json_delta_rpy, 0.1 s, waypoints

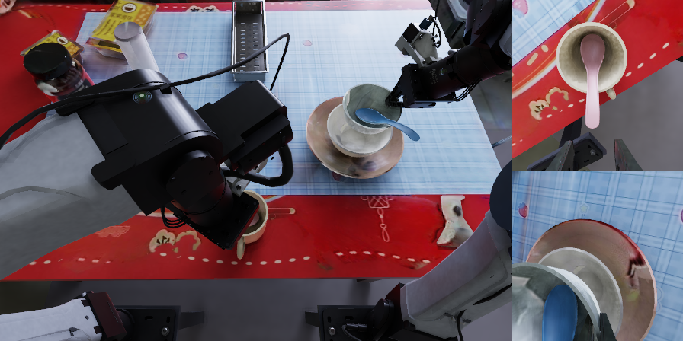R 406 -285 130, 29 34 -89, 23 -93 -28, 7. L 151 35 176, 4 -5 -100, -55 -83 2, 34. Camera 36 -18 578, 44 1 -90, 0 -100 -1

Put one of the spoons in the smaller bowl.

{"right": {"position": {"x": 0.9, "y": -1.0, "z": 0.8}, "rotation": {"roll": -0.1, "pitch": -0.1, "yaw": -0.1}, "grip": 0.00}, "left": {"position": {"x": -2.2, "y": 8.4, "z": -7.9}, "rotation": {"roll": 1.6, "pitch": -0.5, "yaw": -1.4}, "grip": 0.38}}
